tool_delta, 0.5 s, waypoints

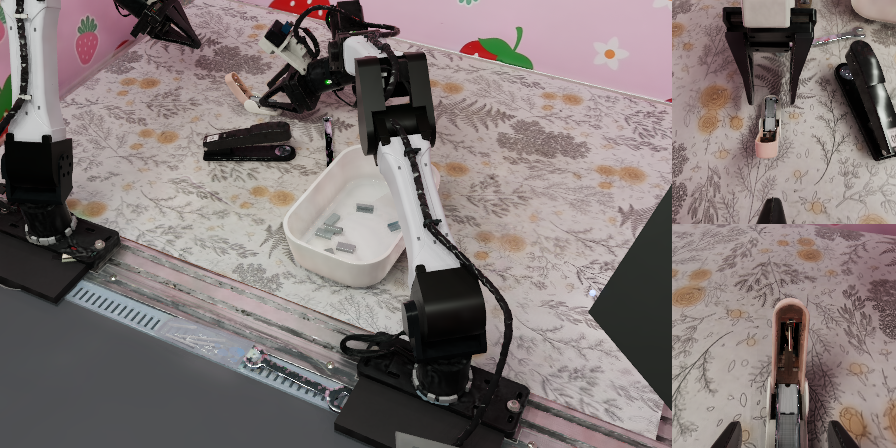R -126 753 1140, -86 45 22, 24 -3 97, 48. L -255 663 1164, 76 62 -20, -27 1 -96, 0. Camera 795, -1 69 73, 100 2 0

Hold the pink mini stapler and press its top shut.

R475503509499497506499 L500501500500500500500
